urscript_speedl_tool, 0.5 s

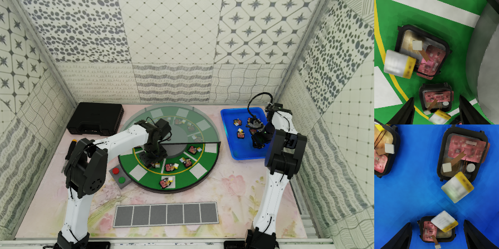R 380 858 580, -5 99 10, 90 1 44, 66. L -135 831 451, 0 100 0, 78 0 63, 57. Camera 874, 1 77 63, 100 -1 0

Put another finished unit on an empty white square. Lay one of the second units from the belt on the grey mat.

speedl(in_tool([0.006, 0.004, -0.023, 0.00, 0.01, 0.01]), a=5) # right
rq_move(188) # right
speedl(in_tool([0.024, -0.007, -0.023, -0.01, 0.00, 0.19]), a=5) # left
rq_move(203) # left
